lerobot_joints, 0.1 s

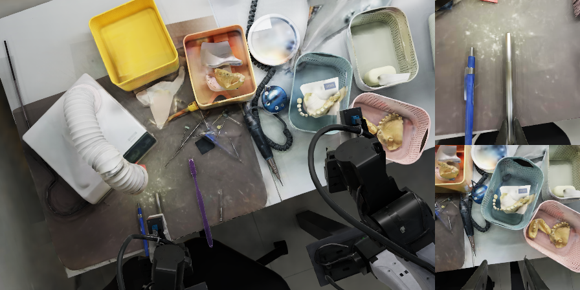R joints 11 58 61 -65 10 17, 235 -210 200, 49 -7 -87, -14 -99 0, 36. L joints -27 39 14 -37 -9 -16, 171 172 21, 50 -9 -86, -15 -99 1, 5. Camera 270 16 1163, 5 -2 -100, -34 -94 0
{"right_j1.pos": 11.3, "right_j2.pos": 58.0, "right_j3.pos": 61.4, "right_j4.pos": -65.3, "right_j5.pos": 10.0, "right_j6.pos": 17.4, "right_grip.pos": 39, "left_j1.pos": -26.9, "left_j2.pos": 38.6, "left_j3.pos": 14.2, "left_j4.pos": -36.6, "left_j5.pos": -8.6, "left_j6.pos": -15.8, "left_grip.pos": 6}

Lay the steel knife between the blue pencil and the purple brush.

{"right_j1.pos": 11.3, "right_j2.pos": 58.0, "right_j3.pos": 61.4, "right_j4.pos": -65.3, "right_j5.pos": 10.0, "right_j6.pos": 17.4, "right_grip.pos": 40, "left_j1.pos": -26.3, "left_j2.pos": 41.0, "left_j3.pos": 14.3, "left_j4.pos": -36.3, "left_j5.pos": -9.0, "left_j6.pos": -16.0, "left_grip.pos": 0}
